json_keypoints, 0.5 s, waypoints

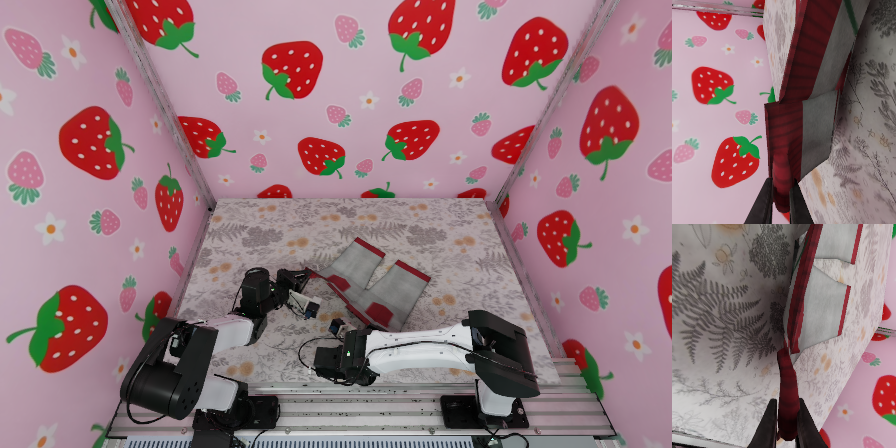R 155 -54 107, 62 -30 -72, 61 -39 69, 12. L 325 140 126, 69 -65 -32, -26 19 -95, 11. Camera -127 52 896, 64 0 -77, 0 -100 -1
{"right": {"points": [80.6, -17.7, 194.1, 145.7, -47.6, 96.6, 165.0, -59.9, 118.3]}, "left": {"points": [241.9, 218.0, 164.2, 320.9, 143.2, 111.3, 329.0, 137.2, 141.1]}}

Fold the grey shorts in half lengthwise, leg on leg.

{"right": {"points": [54.6, -1.8, 153.5, 126.5, -37.6, 63.9, 137.7, -45.8, 78.3]}, "left": {"points": [209.5, 232.7, 131.3, 274.5, 161.9, 58.8, 283.2, 155.4, 75.6]}}
